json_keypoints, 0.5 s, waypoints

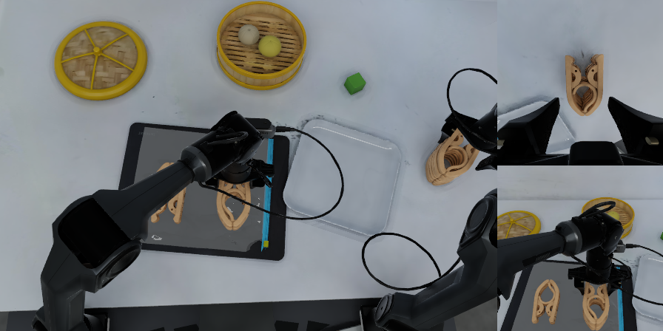R 328 -472 90, -1 1 -100, -66 -75 0, 84. L 278 3 62, -1 1 -100, 4 100 1, 62. Camera 3 26 901, 34 -6 -94, -3 -100 5
{"right": {"points": [328.7, -472.9, 210.1, 362.8, -432.7, 90.3, 293.4, -510.9, 89.9]}, "left": {"points": [279.7, 1.5, 181.5, 279.8, 44.1, 62.0, 276.2, -38.3, 61.1]}}

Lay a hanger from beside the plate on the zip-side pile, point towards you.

{"right": {"points": [329.2, -474.9, 191.7, 362.2, -434.0, 71.6, 292.6, -513.6, 71.9]}, "left": {"points": [279.1, 2.0, 169.3, 279.4, 41.7, 49.6, 275.9, -35.8, 49.0]}}
